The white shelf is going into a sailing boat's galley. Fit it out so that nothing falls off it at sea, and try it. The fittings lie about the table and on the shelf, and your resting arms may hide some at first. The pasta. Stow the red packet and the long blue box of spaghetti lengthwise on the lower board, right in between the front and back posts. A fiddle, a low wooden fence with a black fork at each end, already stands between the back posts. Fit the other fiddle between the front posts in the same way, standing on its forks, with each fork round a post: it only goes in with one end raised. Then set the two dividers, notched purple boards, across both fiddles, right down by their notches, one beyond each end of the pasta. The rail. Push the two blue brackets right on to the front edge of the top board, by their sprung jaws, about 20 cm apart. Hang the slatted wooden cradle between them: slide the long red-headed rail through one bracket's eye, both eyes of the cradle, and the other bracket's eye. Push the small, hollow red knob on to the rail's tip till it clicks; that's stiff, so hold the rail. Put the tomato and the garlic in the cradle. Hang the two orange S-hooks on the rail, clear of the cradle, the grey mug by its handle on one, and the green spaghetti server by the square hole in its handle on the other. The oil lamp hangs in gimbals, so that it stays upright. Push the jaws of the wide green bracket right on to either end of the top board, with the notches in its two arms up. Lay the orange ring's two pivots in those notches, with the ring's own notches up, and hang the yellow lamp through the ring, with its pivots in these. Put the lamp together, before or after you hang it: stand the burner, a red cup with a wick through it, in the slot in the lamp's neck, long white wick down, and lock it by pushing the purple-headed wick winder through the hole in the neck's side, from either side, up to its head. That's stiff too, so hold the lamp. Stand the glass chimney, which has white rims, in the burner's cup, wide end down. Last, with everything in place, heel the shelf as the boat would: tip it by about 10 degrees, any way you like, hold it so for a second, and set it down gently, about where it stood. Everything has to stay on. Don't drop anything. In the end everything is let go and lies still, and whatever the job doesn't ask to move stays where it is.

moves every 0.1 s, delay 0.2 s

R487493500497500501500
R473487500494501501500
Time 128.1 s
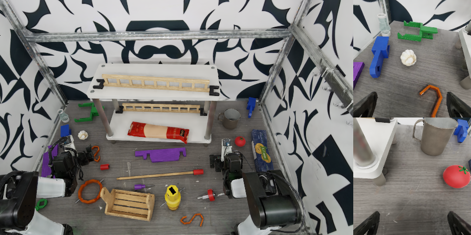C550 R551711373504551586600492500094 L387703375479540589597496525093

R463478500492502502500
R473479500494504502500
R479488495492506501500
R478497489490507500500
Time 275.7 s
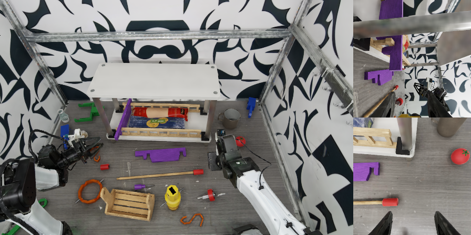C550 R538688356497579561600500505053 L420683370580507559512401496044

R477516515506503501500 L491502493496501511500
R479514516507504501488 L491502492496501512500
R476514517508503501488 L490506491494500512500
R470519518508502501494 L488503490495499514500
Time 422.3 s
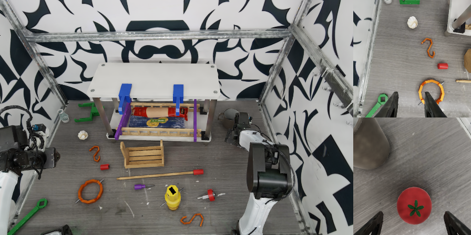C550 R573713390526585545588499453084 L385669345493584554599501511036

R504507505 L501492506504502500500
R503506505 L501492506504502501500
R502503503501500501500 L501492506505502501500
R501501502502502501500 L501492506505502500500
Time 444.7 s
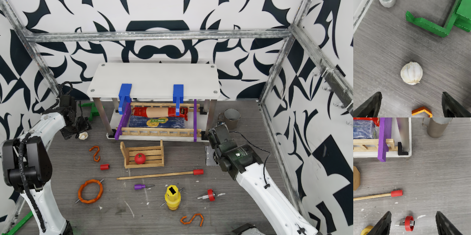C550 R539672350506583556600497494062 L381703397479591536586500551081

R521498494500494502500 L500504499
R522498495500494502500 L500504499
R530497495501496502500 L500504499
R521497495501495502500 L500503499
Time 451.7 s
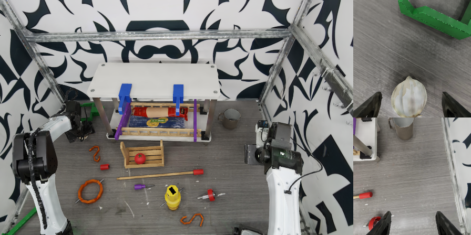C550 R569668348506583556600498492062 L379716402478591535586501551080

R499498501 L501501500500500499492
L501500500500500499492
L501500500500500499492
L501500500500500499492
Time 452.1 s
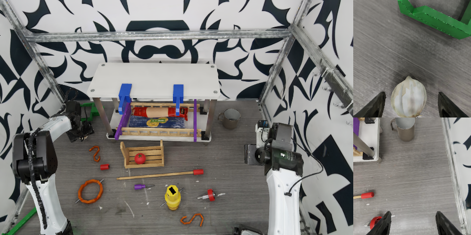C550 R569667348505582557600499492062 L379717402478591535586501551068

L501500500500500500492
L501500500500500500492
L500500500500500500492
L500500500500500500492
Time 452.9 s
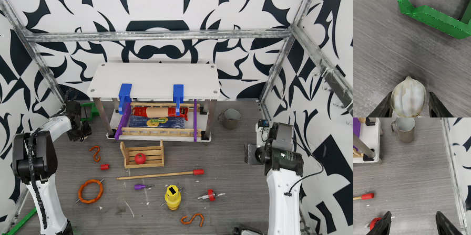C550 R569667349505581558600499493062 L379717402478591535586501551044

L500500500500500500492
L501500500500500500492
L501500500500500500495
L500500500500500500495
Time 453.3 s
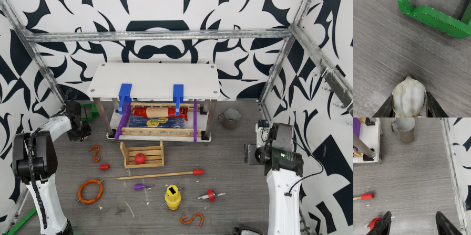C550 R569667349505581558600499493062 L379717402478591535586501551039

L501500500500500500506
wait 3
L500484500
L501467500
L505453494501502499500
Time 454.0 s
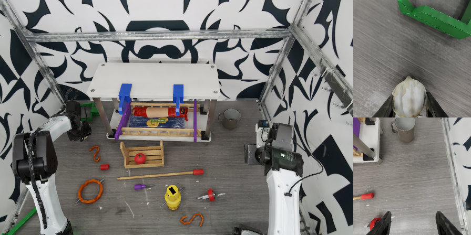C550 R569667349505581558600499493062 L379717402478591535586501551039

L508441491502504499500
L517444480503507498500
L523447474505510498500
L528456468505512497500
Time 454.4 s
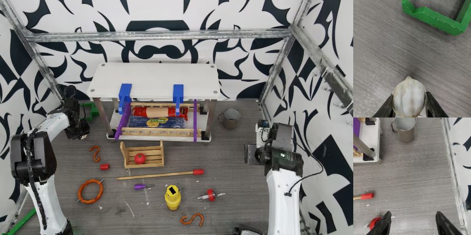C550 R569667349505581558600499493062 L380708398480593532586501550039

L525472474503511498500
L526477476502511498500
L527479475503511498500
L531476468503512498500
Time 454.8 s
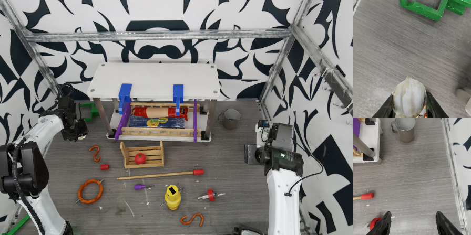C550 R569667349505581558600499493062 L387700390485592535590498544039

L525474476504511498500
L526473478505511498500
L527477475504511498500
L532480467503511498500
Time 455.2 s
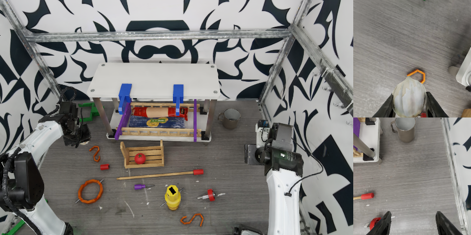C550 R569667349505581558600499493062 L394696381490592537593495536039

L526481475503510499500
L525480475504509499500
L527482474503509499500
L532484467502510498500
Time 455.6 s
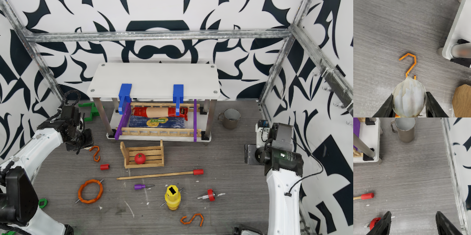C550 R569667349505581558600499493062 L402692373495592538596493529039

L525484474502508498500
L525485475502507498500
L528488473502507499500
L535489468501508499500
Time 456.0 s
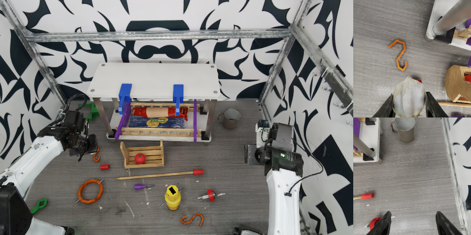C550 R569667349505581558600499493062 L410689365499592539598492520039

L525489474502506499500
L523489478502504500500
L526492478502505501500
L533493475502506501500
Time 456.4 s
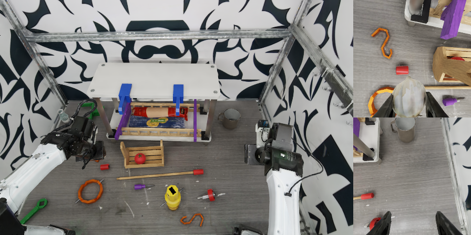C550 R569667349505581558600499492062 L420687357504592539599491511039

L525493480502505500500
L525493486503505501500
L529494490503506502500
L537496491503508502500
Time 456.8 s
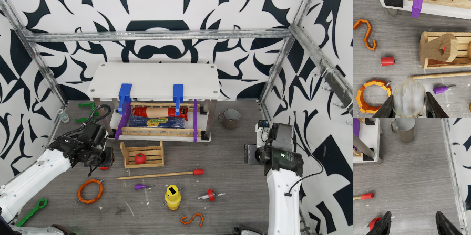C550 R569667349505581558600499492062 L431687351508592537600491503039

L529496495502506502500
L528495506503507502500
L532493515505509502500
L539493519506512502500
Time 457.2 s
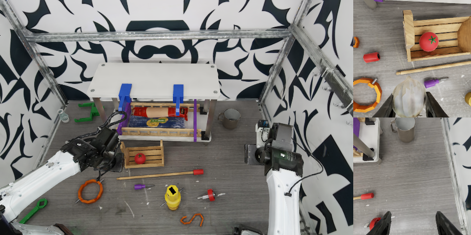C550 R569667349505581558600499492062 L441689347509593535600493493039

L532493516506510501500
L530492522506512501500
L530491528507514501500
L535492533507516502500
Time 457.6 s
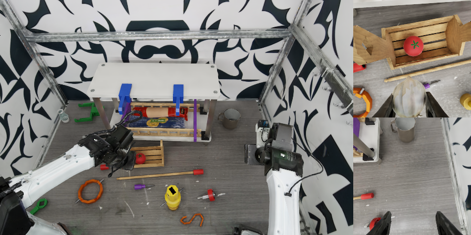C550 R569667349505581558600499492062 L451691351510593534599495484039

L530493526506515501500
L525492522505514500500
L521490520505513500500
L521489520505512499500
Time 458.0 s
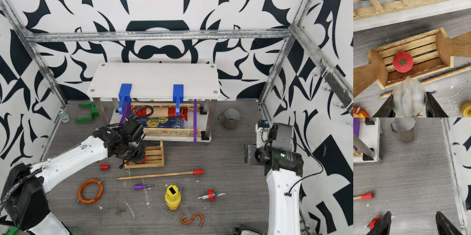C550 R569667349505581558600499492062 L459692360511593535596499473039

L518490518505511499500
L515491515504510499500
L514491513504509499500
L513490513504508499500
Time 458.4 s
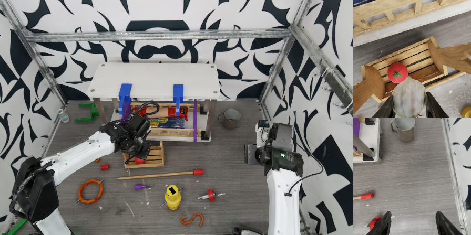C550 R569667348505581558600499492062 L463692364513593535593500464039

L512490512504507499500
L511490512503506499500
L510491511503506499500
L508491508503505499500
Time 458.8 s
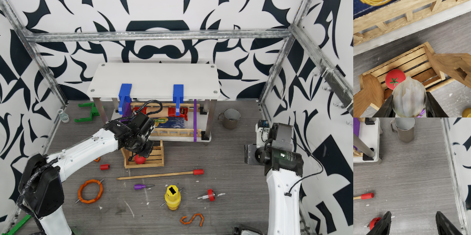C550 R569667348505581558600499492062 L466692367515592535591501459039

L505492505502504499500
L504491504502503498500
L504490504502503498500
L503491504503503498500
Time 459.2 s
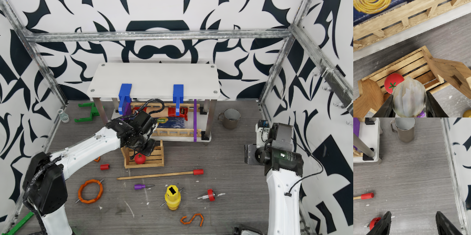C550 R569667348505581558600499492062 L467692368515592535590501457039

L503491504503502499500
L503491504503502499500
L503491504503502498500
L503491504503502498500
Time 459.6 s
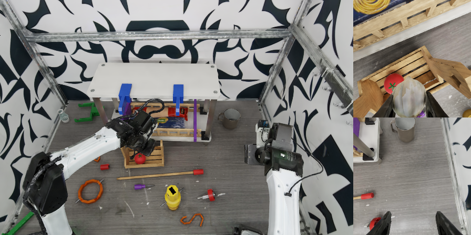C550 R569667348505581558600499492062 L467692368515592535590501457039

L503491504503502499500
L503491504503502499500
L503491504503502499500
L503491504503502498500
L503491504503502498500
L503501504503502498500
L503511504503502498500
L502521504503502498500
L501527502503502499500
L502526504503501498500
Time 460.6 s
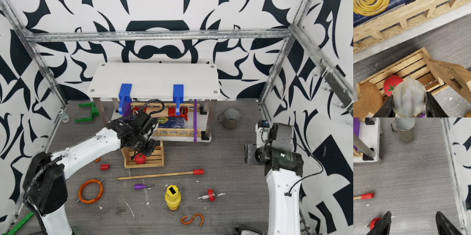C550 R569667348505581558600499492062 L468695368516592536590501456039

L504523506504501498500
L505513507504501498500
L504511506503501498500
L503509506503501498500
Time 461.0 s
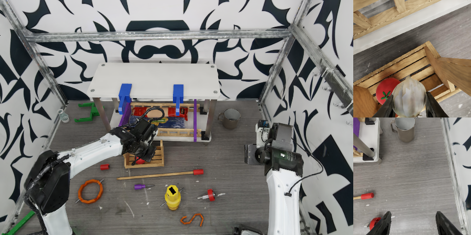C550 R569667348505581558600499492062 L467704368516592536590502456039

L502512504502501499500
L501510502
L501509502
L501508502
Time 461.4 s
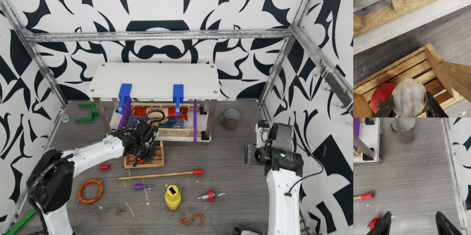C550 R569667348505581558600499492062 L468707369517592537590501456039

L501509502
L500511501
L500510501
L500507501
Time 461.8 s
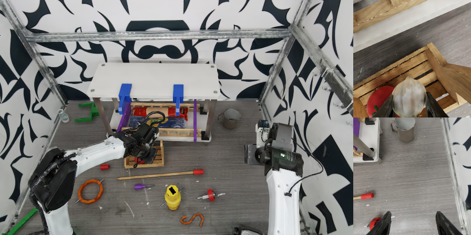C550 R569667348505581558600499492062 L468709369517591537590501456039

L501503502
L500502502
hold
hold
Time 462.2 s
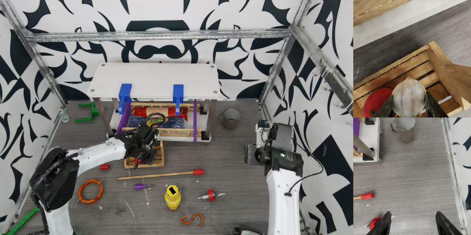C550 R569667348505581558600499492062 L468710369517591537590501456039

hold
L500502500
hold
hold
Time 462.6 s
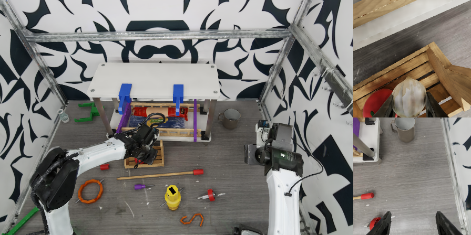C550 R569667348505581558600499492062 L468711369517591538590501456039

hold
hold
L500500500501501500514
L500500500501500499514
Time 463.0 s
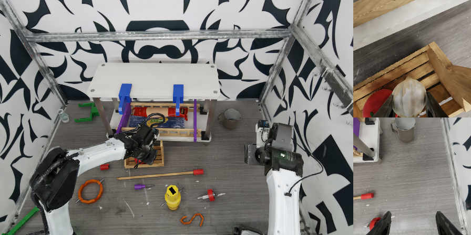C550 R569667348505581558600499492062 L468711369517591538590501456039

L500499500500500499509
hold
hold
hold
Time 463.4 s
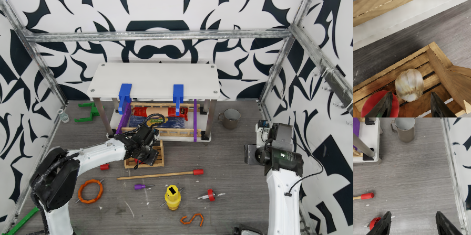C550 R569667348505581558600499492062 L468711369518591538589501455052

hold
hold
hold
hold
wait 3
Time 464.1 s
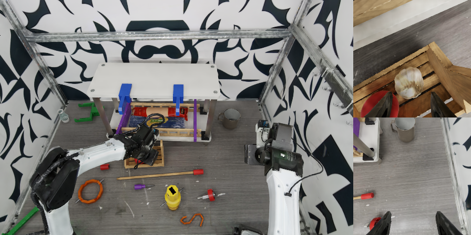C550 R569667348505581558600499492062 L468711369518591538589501455052

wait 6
L500498501
L501497502
L502497503
L502497503
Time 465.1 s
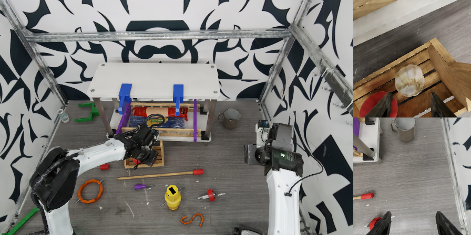C550 R569667348505581558600499492062 L468712368517591537589501455052

R491506501497493498500 L501482500
R482512501495486495500 L499468497
R483512501495487496500 L500468498
R482517501494484494500 L500460497503500498500
R481518501493482493500 L499459495
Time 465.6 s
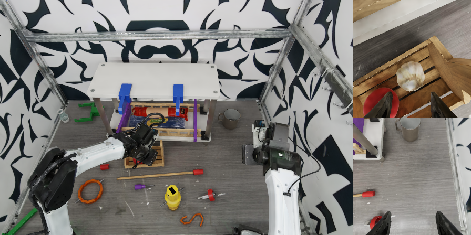C550 R564669349502582557600497502062 L467706368517592536590501455052

R484515501494485494500 L499470495
R482516502494483494495 L497467491501499500500
R481518501494481493495 L495465487501498501500
R478520501493479492495 L486471477502493502500
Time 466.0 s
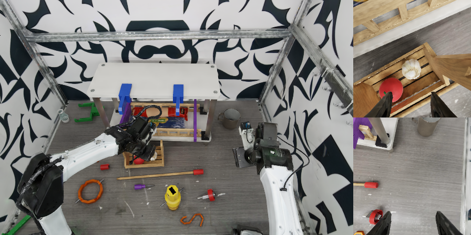C550 R559673349498585552598492516060 L466696367518591538590500456052

R479519502493480492500 L480476471504489502500
R482516502495482493500 L475486465504486503500
R483515502495483493500 L466495468503484504500
R483515502495483493500 L462499475504483504500
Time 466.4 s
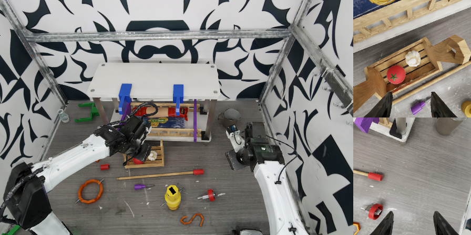C550 R552678349493589545592489537056 L461686358515590541592501462052

R483515503495483493500 L459498480505483503500
R483515503495483493500 L457496486506484502500
R483514503496483494500 L456494491507485502500
R483514503496483494500 L455495494507487502500
